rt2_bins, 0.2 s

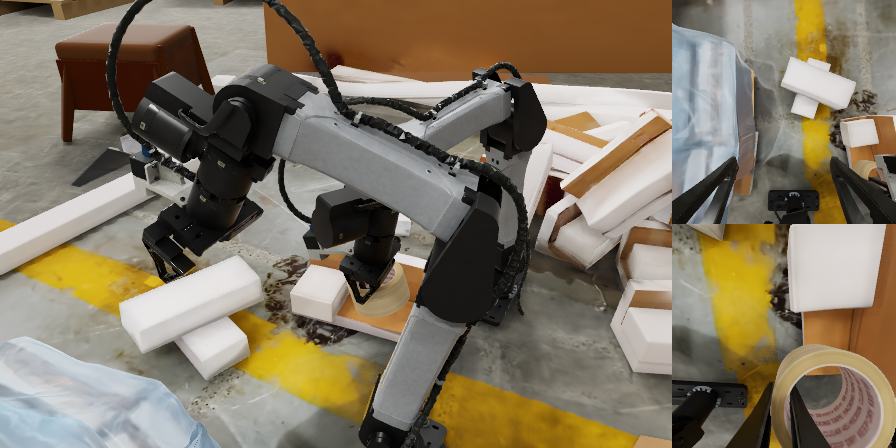R 158 52 134, 13 -1 -99, 9 -100 2, 17. L 279 277 310, 49 -1 -87, 2 -100 2, 93. Camera -143 626 684, 44 -72 -54, -85 -52 0

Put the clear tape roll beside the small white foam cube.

0 129 124 101 121 98 118 219 128 128 128 128 128 128 0
